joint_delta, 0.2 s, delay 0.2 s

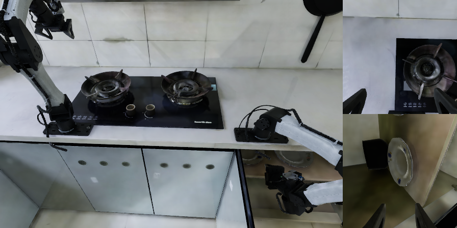R joints -143 173 59 -30 -27 -74, 1 -494 139, 85 7 -52, -52 -7 -85, 40. L joints 14 76 98 -85 7 11, 267 447 674, 47 -1 -88, 2 -100 2, 94. Camera -583 -101 997, 75 7 -66, 7 -100 -3

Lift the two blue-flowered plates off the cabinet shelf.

R531746538630410559499
